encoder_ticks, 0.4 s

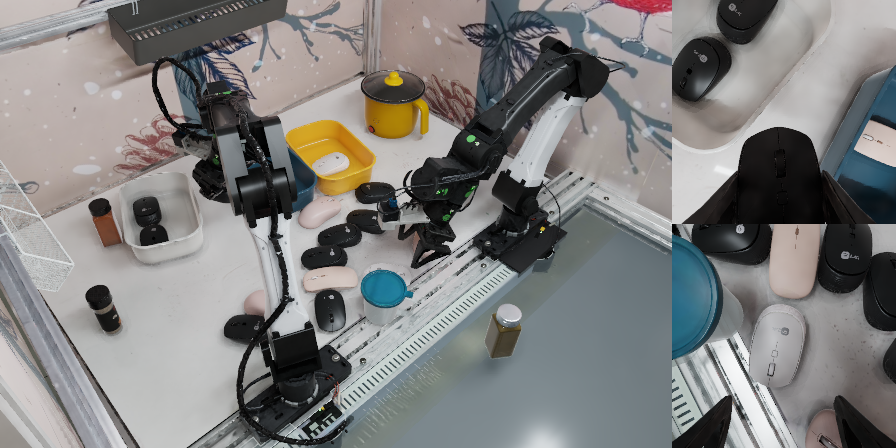R joints 82 70 39 -32 10 18, 64 -37 77, 22 41 -89, 88 -47 0, 79. L joints -22 111 95 -54 -12 -40, 428 173 131, 38 7 -92, 34 -94 6, 59. Camera -421 578 859, 55 -48 -68, -66 -75 -1
2984,2846,2486,1682,2161,2255,79,1796,3315,3132,1431,1914,1596,59

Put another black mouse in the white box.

2984,2846,2486,1681,2161,2255,80,1984,3571,3470,1457,2241,2146,45
